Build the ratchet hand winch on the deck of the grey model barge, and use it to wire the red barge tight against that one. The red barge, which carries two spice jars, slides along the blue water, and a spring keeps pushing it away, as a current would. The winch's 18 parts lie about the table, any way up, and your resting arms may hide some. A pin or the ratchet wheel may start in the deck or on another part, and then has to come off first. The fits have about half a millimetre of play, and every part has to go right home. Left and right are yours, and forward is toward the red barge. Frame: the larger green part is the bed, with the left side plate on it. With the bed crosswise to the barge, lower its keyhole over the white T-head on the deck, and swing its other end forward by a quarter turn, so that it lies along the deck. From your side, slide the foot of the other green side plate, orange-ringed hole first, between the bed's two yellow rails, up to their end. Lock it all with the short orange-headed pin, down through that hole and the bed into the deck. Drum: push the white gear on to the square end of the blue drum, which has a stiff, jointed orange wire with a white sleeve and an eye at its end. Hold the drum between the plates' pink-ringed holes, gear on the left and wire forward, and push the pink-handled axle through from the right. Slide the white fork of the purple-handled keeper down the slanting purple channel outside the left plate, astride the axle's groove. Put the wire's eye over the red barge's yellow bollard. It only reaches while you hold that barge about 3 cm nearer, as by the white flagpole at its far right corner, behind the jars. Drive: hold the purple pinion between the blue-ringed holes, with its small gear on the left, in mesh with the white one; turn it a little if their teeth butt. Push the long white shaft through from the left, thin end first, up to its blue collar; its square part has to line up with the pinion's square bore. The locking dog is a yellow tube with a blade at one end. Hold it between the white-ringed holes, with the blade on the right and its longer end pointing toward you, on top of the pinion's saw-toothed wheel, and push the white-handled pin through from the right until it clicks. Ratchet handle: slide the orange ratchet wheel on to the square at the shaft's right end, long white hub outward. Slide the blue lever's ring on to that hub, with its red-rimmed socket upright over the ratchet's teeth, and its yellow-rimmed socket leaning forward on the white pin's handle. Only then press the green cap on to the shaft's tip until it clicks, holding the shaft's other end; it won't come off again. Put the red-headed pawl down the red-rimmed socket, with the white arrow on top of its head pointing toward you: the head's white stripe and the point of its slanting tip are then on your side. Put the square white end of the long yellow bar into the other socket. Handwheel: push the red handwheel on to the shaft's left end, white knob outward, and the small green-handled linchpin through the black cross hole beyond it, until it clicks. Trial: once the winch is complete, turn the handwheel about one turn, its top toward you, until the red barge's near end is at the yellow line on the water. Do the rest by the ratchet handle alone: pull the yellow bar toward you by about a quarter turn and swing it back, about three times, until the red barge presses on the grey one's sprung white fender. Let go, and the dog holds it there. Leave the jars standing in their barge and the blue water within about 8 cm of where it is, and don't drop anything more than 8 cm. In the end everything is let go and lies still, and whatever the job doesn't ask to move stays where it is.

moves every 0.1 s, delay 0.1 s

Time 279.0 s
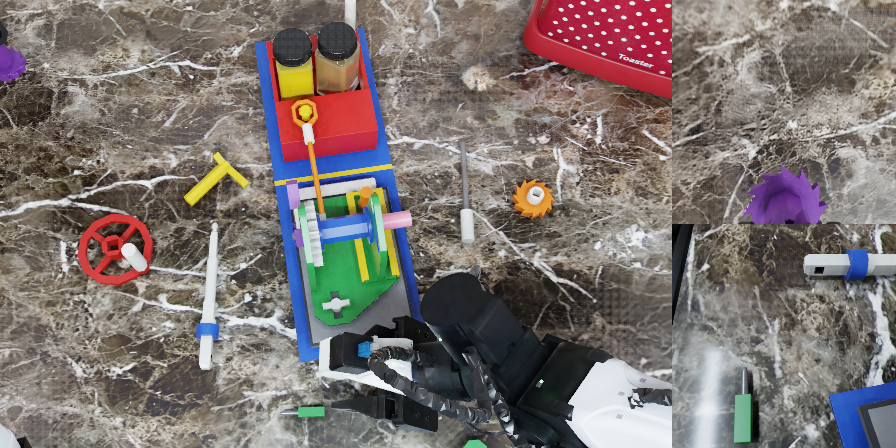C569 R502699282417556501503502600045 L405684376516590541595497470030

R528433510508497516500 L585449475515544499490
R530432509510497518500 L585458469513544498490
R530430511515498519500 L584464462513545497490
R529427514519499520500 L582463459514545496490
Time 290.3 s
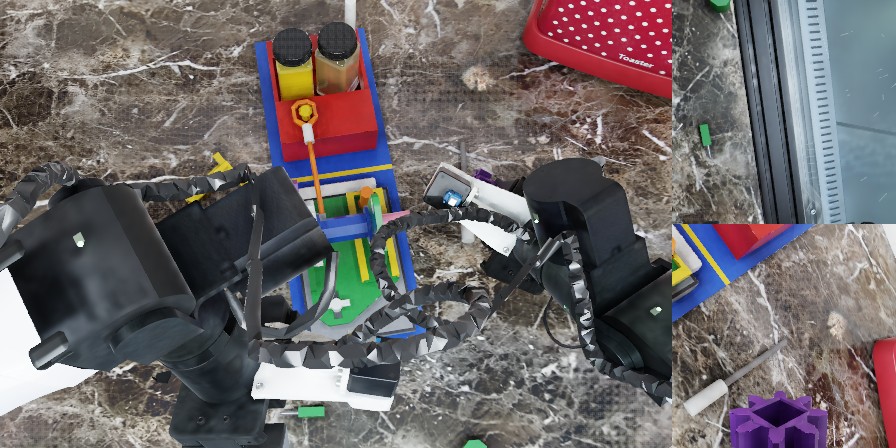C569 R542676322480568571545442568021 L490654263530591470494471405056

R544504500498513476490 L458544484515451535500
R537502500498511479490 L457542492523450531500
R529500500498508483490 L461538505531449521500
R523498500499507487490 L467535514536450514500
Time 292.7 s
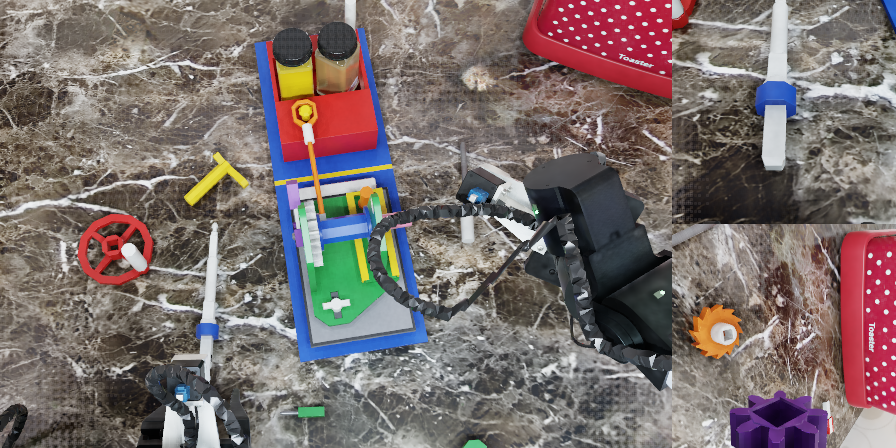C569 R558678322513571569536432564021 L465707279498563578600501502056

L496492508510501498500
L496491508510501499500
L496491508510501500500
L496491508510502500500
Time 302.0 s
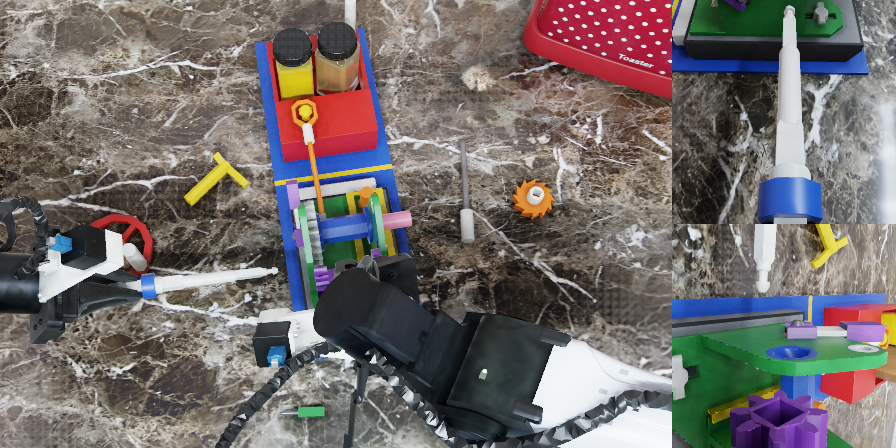C569 R503681303464571561487431572021 L450693304582556511516497401012

L515491501500499492490
L511491500500499492490
L508491500500498492490
L507491500500499492490
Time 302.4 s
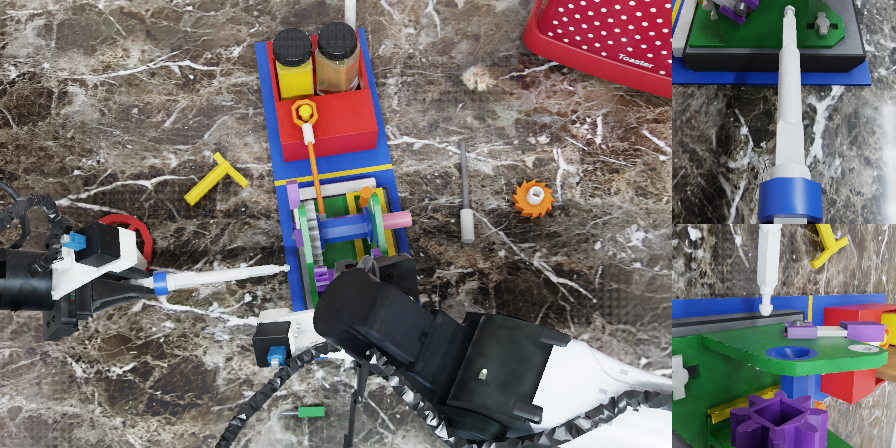C569 R503681303464571561487431572021 L452693305582556512516498401012

L508491500500499492490
L507491500501499492490
L507492499501499493490
L505494499501500495490
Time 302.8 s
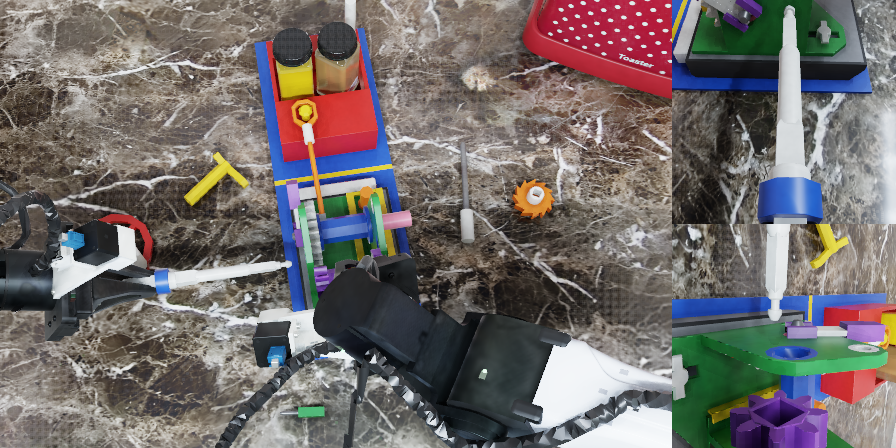C569 R503681303464571561487431572021 L453692305583554512516497401012

L503495500501500497490
L502497501
hold
hold
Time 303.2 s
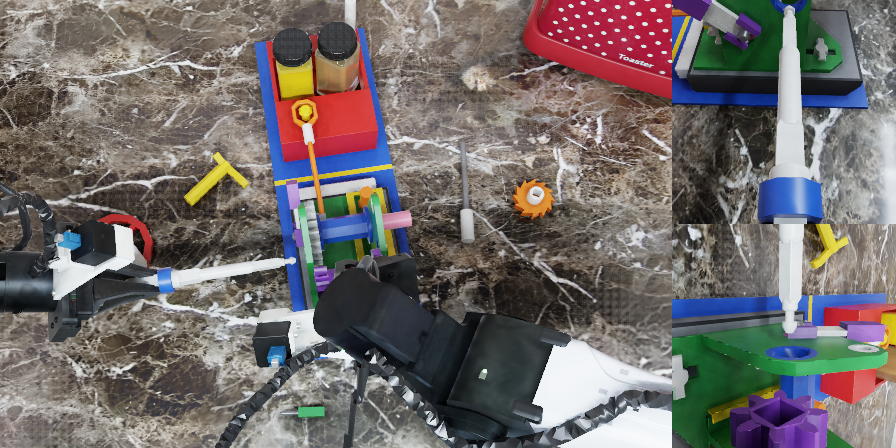C569 R503681303464571561487431572021 L454691305585550513517497401012

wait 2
R498501502499501501490
R496503504499501502490
R495504506
R495504507
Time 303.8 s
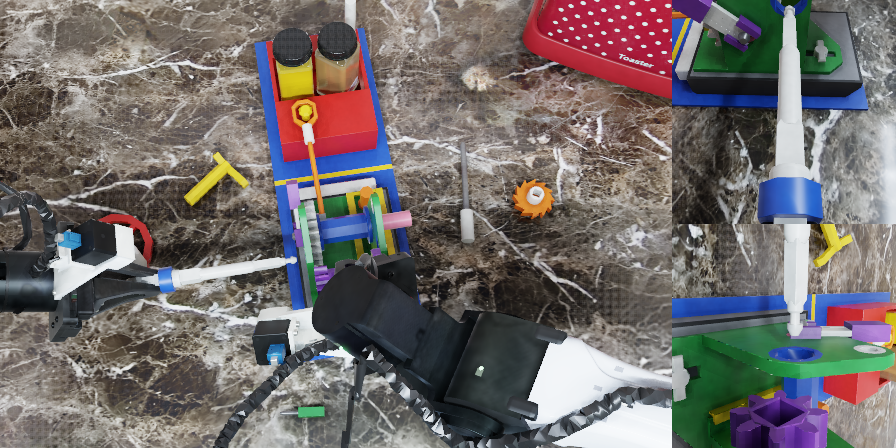C569 R503682304465571561487432572021 L455691305586550513517497401012

R498503507
R500503505500500501490
R501501503
R501500502501500499490
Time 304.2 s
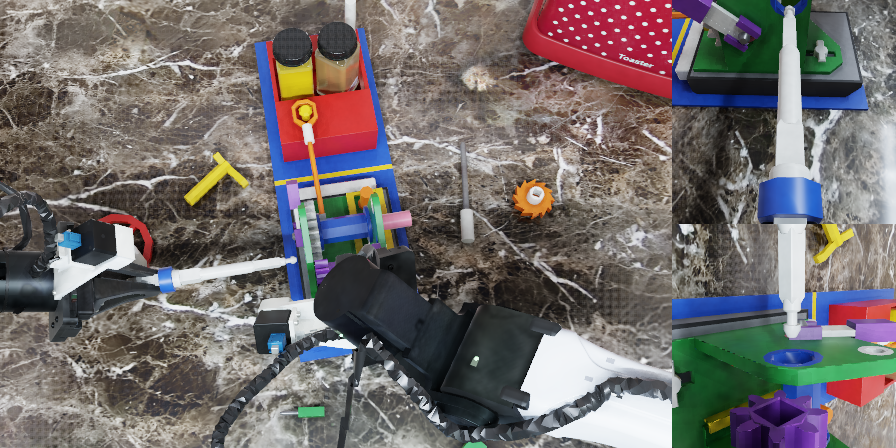C569 R503684306465571561489433573021 L455691305586550513517497401012

hold
R501499501
hold
R501499502
R501500502
R501500502
R500500503
R500501504
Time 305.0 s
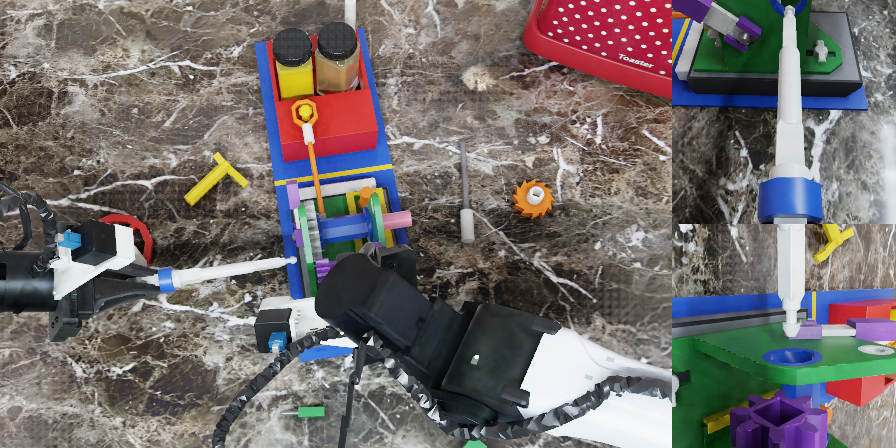C569 R503684306465571561488432573021 L455691305586550513517497401012

R499502505500499500490
R498502505
R498504505
R499505504
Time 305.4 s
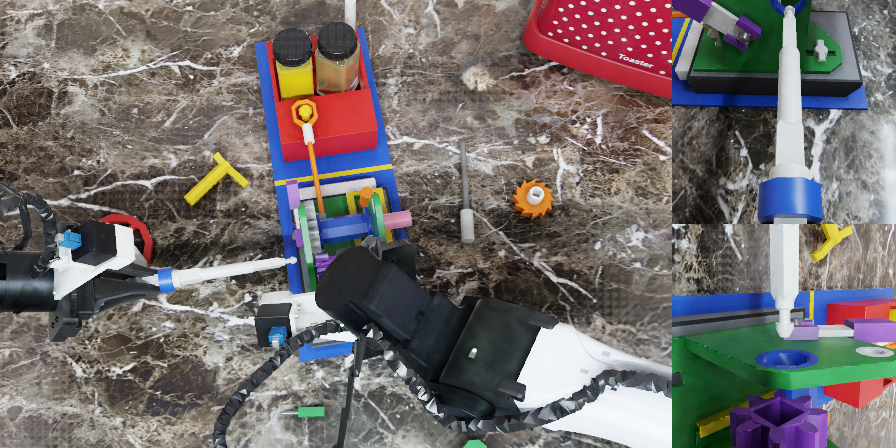C569 R503685308465571561488432573021 L455691305585550513517497401012

R499504503
R500502501
hold
hold
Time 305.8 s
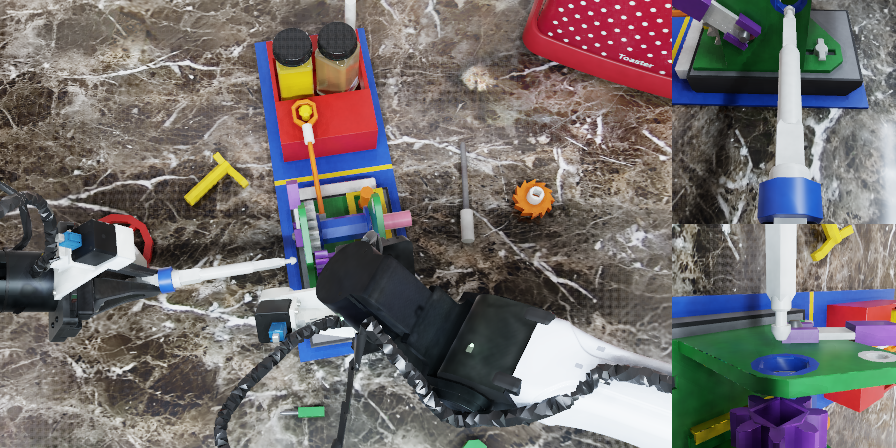C569 R503686309465571561488432572021 L454691305585551513517497401012

hold
R498501501500500501490
R496502502500499502490
R495503504
R495504505
R495504506
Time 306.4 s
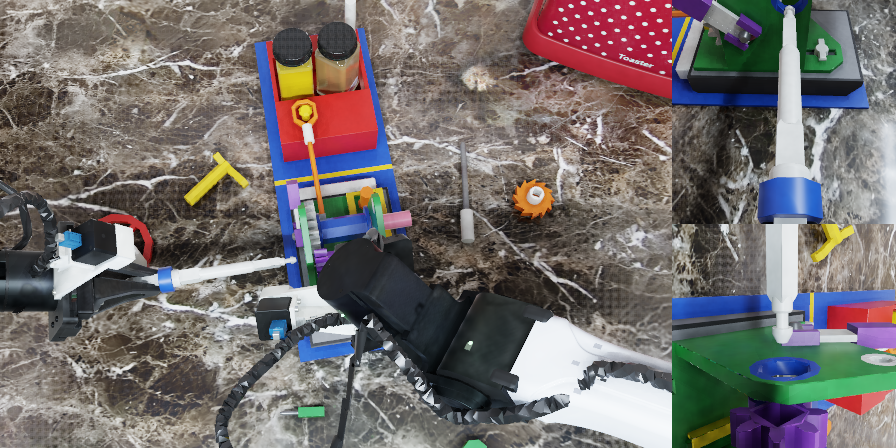C569 R503687310465571561488432573021 L454691305585551513517497401012

R496503505
R496503504
R496503504
R497503503
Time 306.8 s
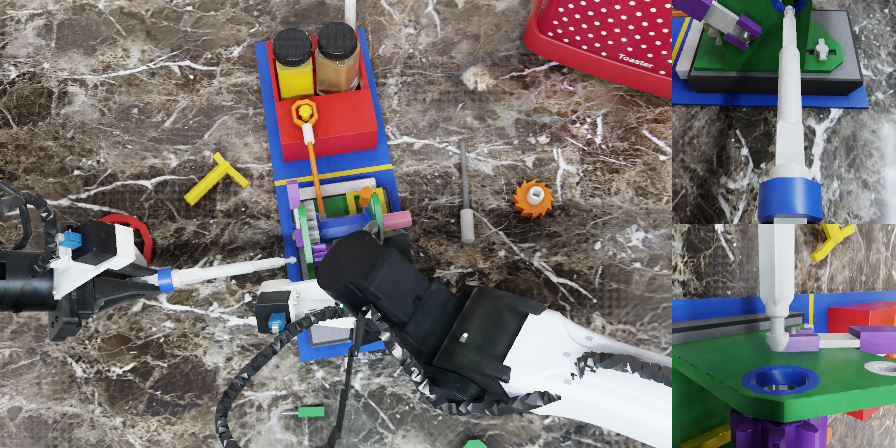C569 R502688312464571561488432573021 L454691305585551513517497401012

R497503503
R498503503
R499503502
R498502500
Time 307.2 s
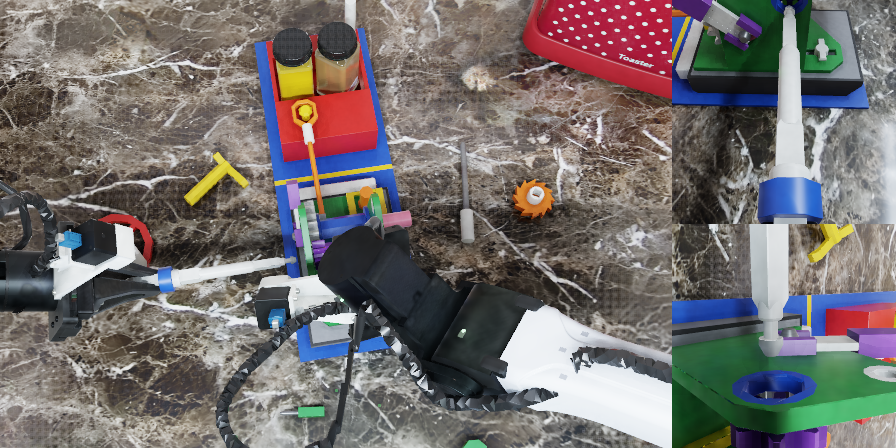C569 R502689313464570561489432572021 L454691305585551513517497401012

R498501499
R499501499
R499501499
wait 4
R499501499
R499501498
R499501498
R500501498500499501490
R500502499
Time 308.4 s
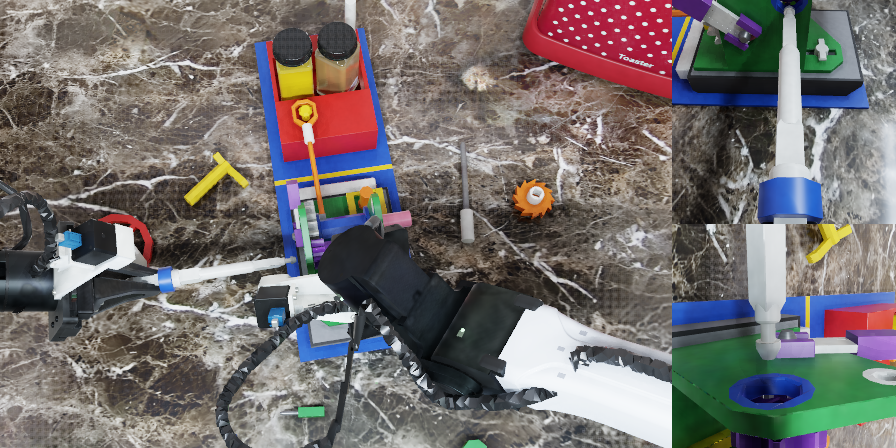C569 R502689313464570561489431572021 L454691305585551513517497401012

R500502499
R500500500
R501499500
hold
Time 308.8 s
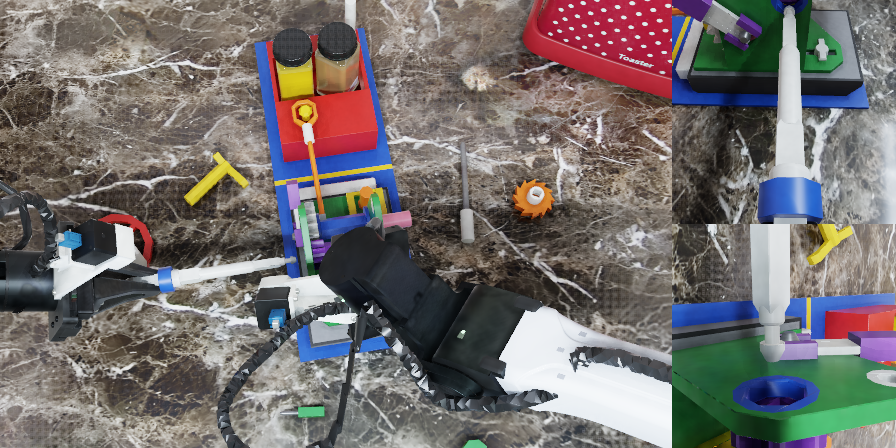C569 R502689313463570561489431572021 L454691305585551513517497401012

R500499499
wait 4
L501500500499500499490
L502500500
L502501501498500498490
L503501501497500498490
L503501501497500498490
L504501501496500498490
L504501501496500497490
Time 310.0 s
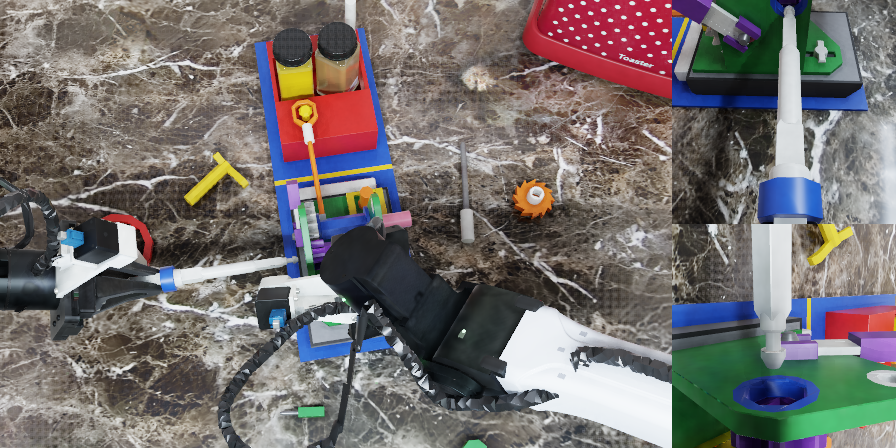C569 R502689313463570561489431572021 L455691305585551512516496401012

L504502501496499497490
L504502501496499497490
L504502500496500497490
L504502499497500497490
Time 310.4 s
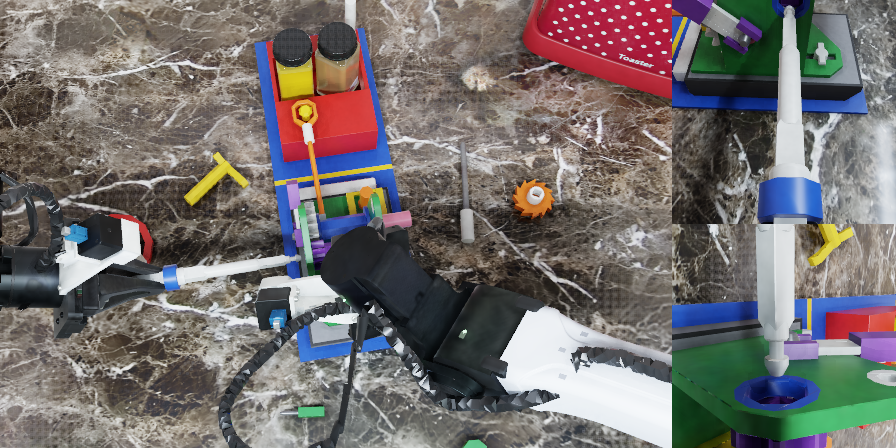C569 R502689313462570561489431572021 L456691305586551511516495402012

L503501499497500497490
L502501500498500497490
L502501499498500497490
L502501499498500497490
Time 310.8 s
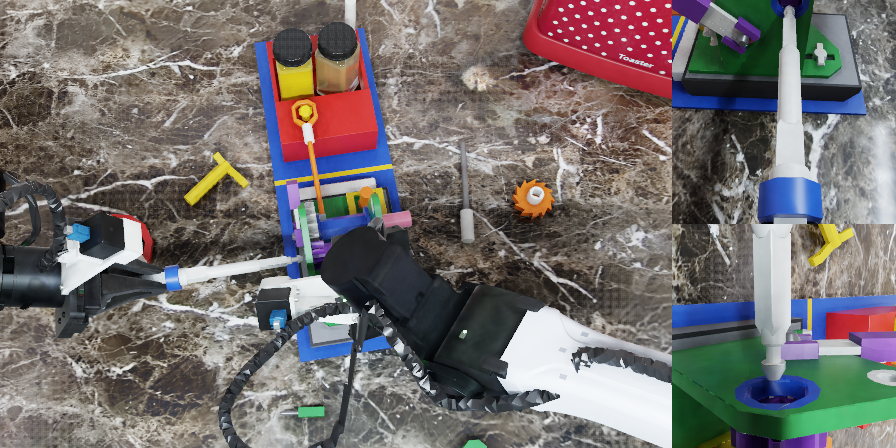C569 R502689313462570561489432572021 L456691305586551511516494402012

L502500499498500497490
L502499500
hold
hold
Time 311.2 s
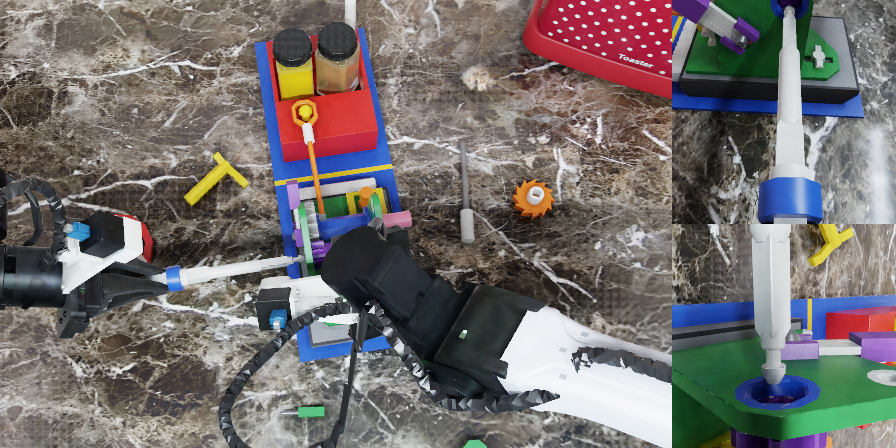C569 R502689313462570561489432572021 L456691305587549510516492402012

hold
hold
hold
hold
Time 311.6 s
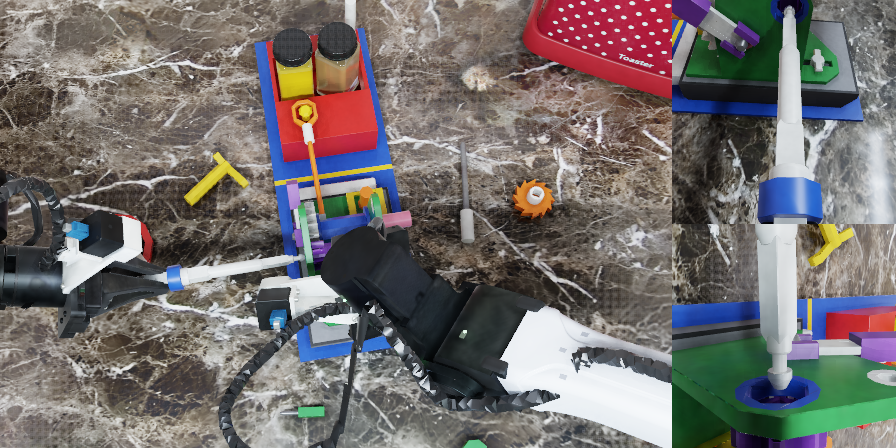C569 R502689313462570561489432572021 L457691305587548510516491402012

L500500499
L500499499
hold
L501499500
L502499500
L502499501
L502499501
L502499502
L502499502
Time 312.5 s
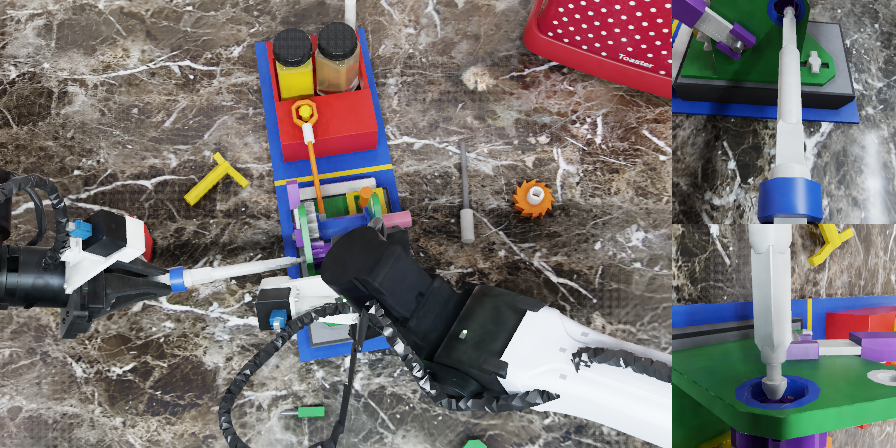C569 R502689313462570561489432572021 L457691305587548509516490402012

L502499502
L502499502
L502499502
L502499502
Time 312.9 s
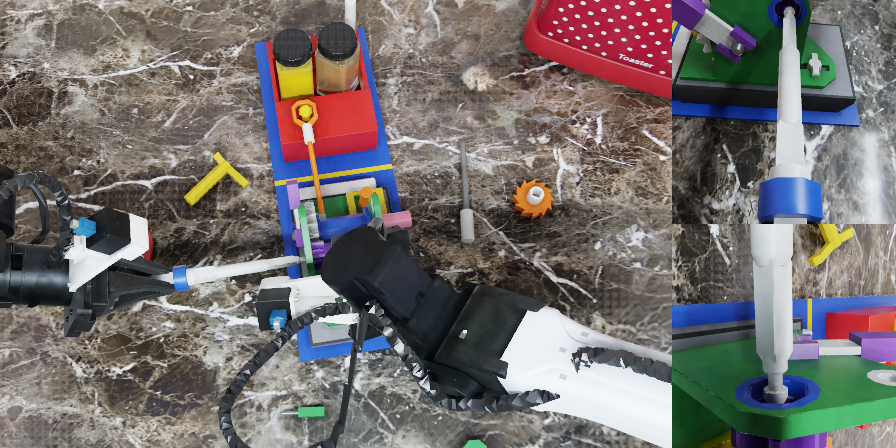C569 R502689313462570561489432572021 L458691305587548509516489402012

L502499501503499501490
L503499501503499501490
L503499501503499501490
L503500500
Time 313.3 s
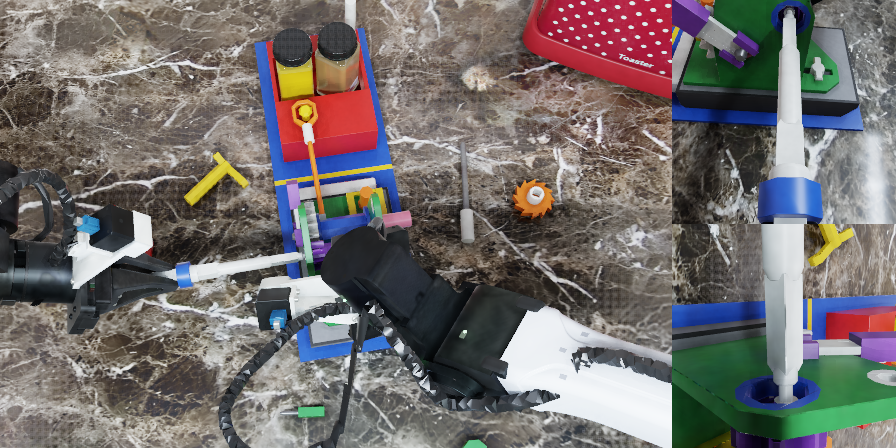C569 R502689313462570561489432572021 L459691306587548509516490402012

L503501500
L503501500
L504501500
L504501500
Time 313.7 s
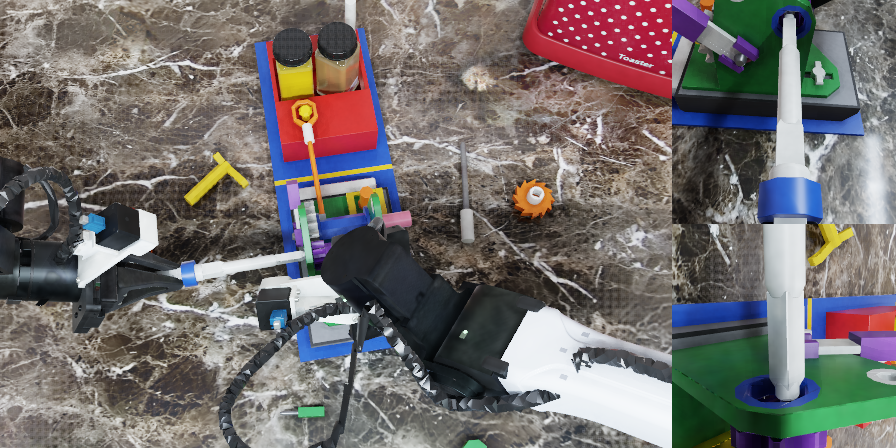C569 R502689313462570561489432572021 L460691306587548509516490402012

L504501499
L502501499
hold
hold
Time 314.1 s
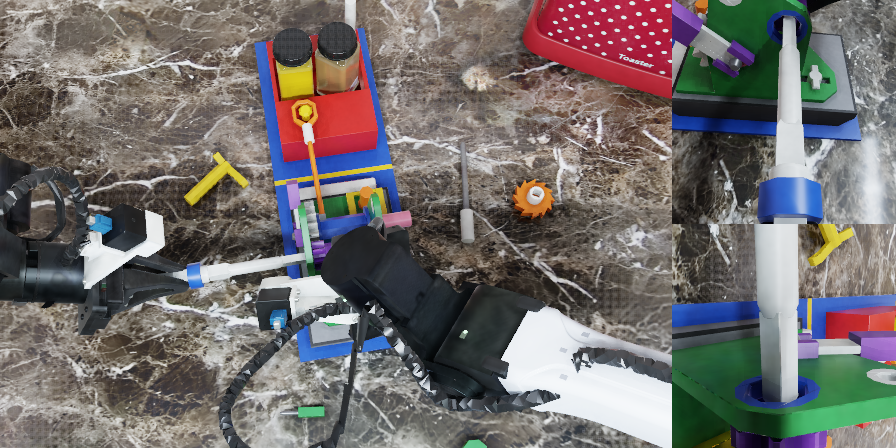C569 R502689313462570561489432572021 L462691306587548509516489402012

hold
hold
hold
R500500500500500499509
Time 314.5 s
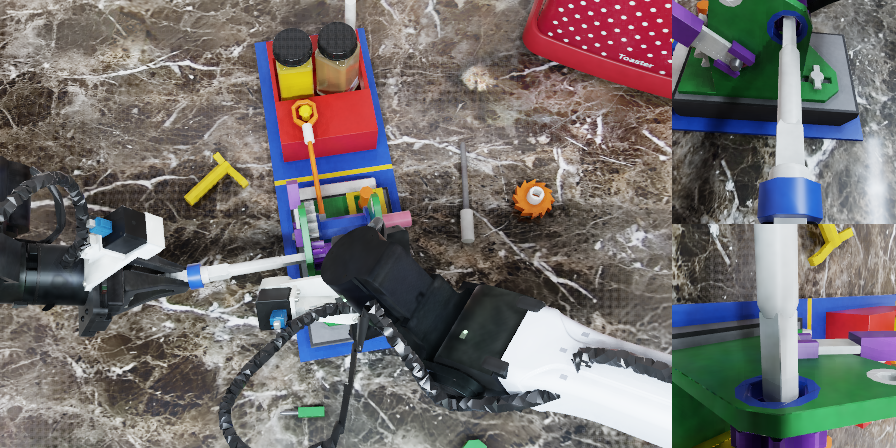C569 R502689313462570561489432572021 L462691306587548510517490402012

hold
hold
hold
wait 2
L503501502
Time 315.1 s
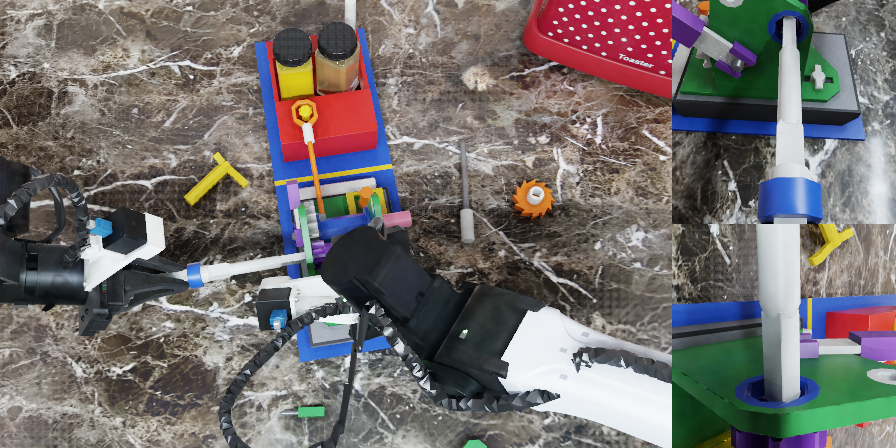C569 R502689313463570561489432572021 L462691306587548511517491402012

L507500504
L511500505500499500490
L513500505
L513499505500499499490
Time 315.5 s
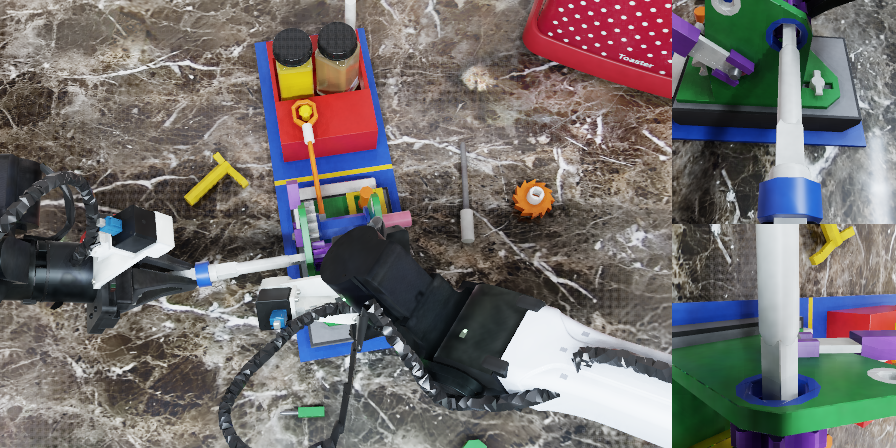C569 R502689313463570560488432572021 L464691306587548510516491402012

L513499506
L512499505
L511499504
L508499504
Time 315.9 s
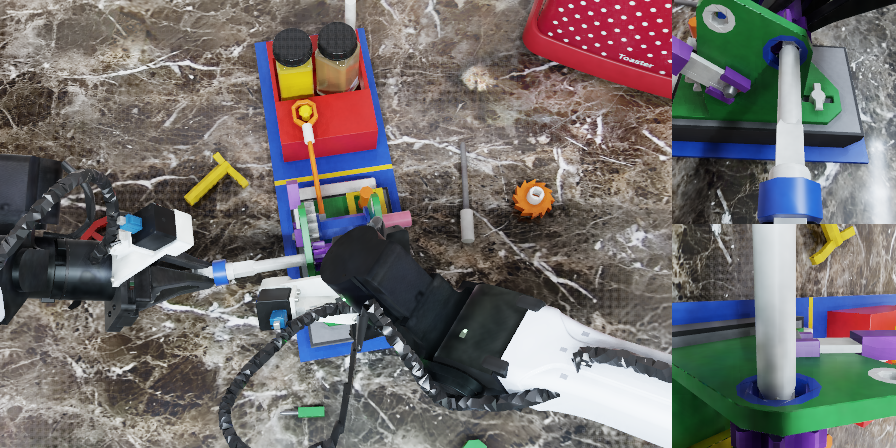C569 R502689313463570560488432572021 L468691307587548510516491402012

L507499504
L508498505
L509498505
L511498505
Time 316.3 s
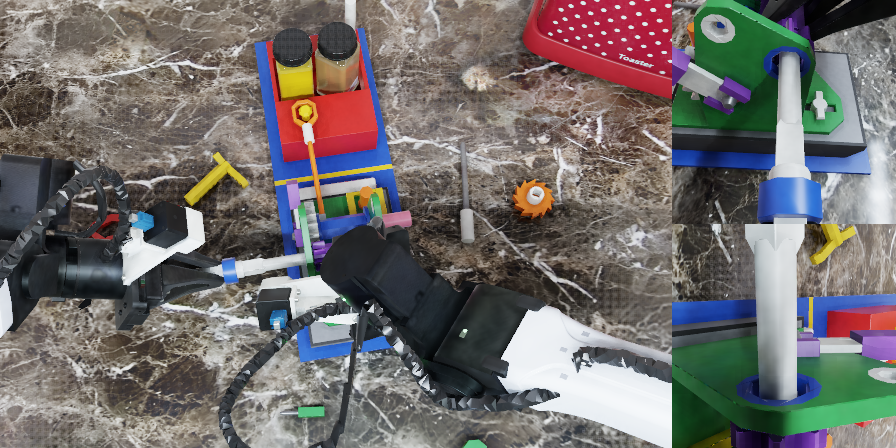C569 R502689313463571560488432572021 L471691307587549510516491402012

L513498505
L513498505502500499490
L512498504
L511498504
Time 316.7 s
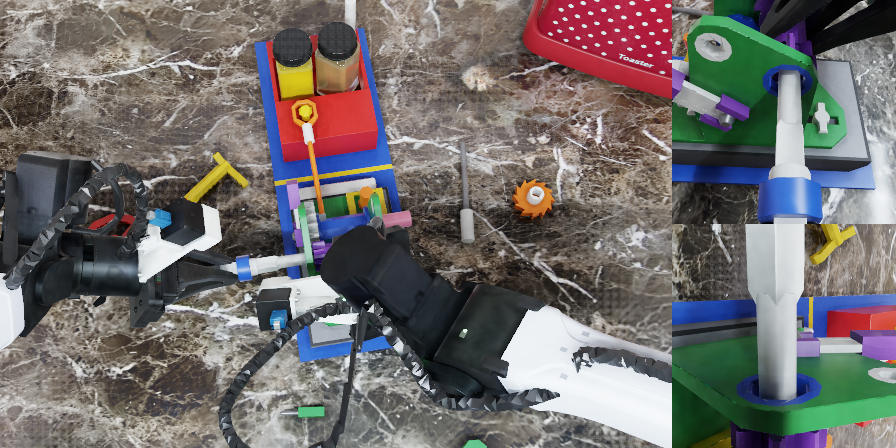C569 R502689313463571560488432572021 L474691308587549510516491402012

L510498504
L512498505
L514497506
L516498504
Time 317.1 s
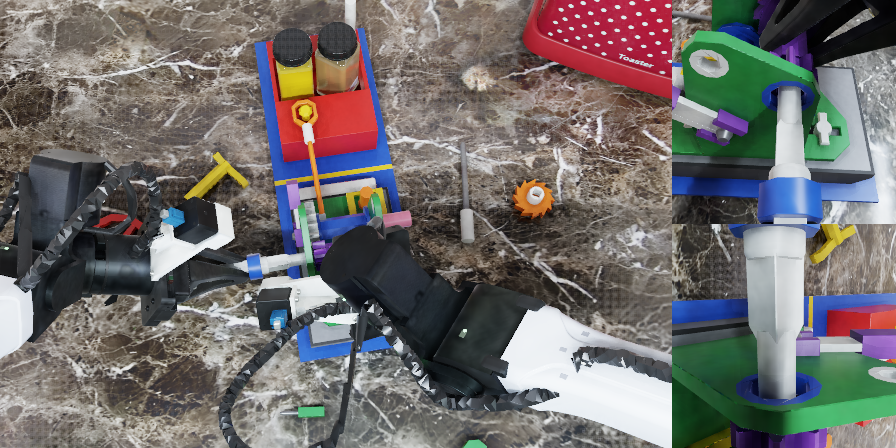C569 R502689313463571561488432572021 L477691308586549511517492402012

L517499503500501498490
L513499502
L508499502
L505499501
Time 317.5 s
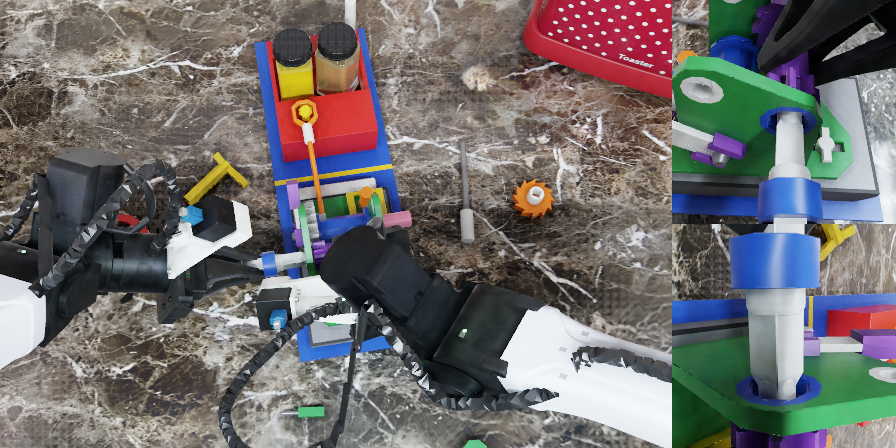C569 R502689313463571561488432572021 L480691309586550511517492402012

L505499501
L505500501501502498490
L505499501501502498490
L504499501
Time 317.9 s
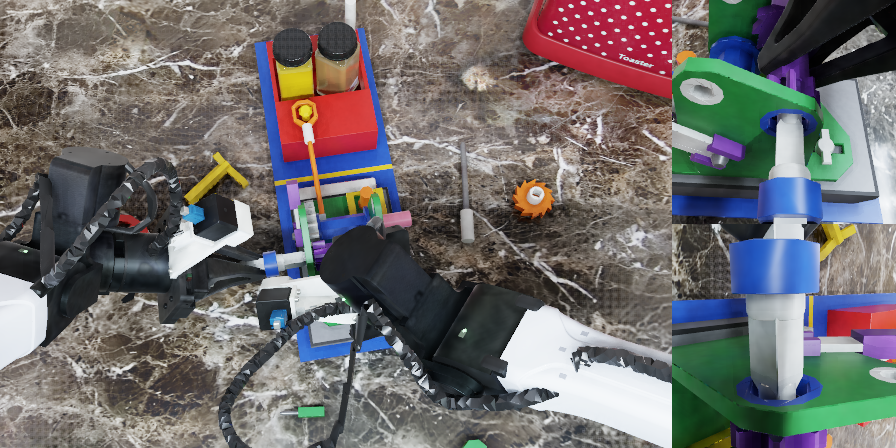C569 R502689313463571561488432572021 L481691309586550511517491402012

L503499501
L502499500
L502498500
L501498500
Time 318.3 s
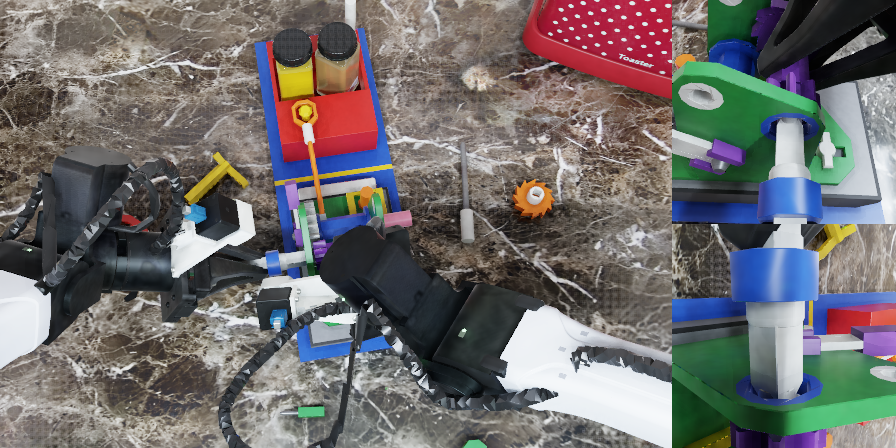C569 R502690313464571561488432572021 L481691309587549510517491402012

L501498500
L501498500
L501498500
L501498500
L501498500
L501498500
hold
R500499500500500501528
R500499500500500501528
R502500499500501500516
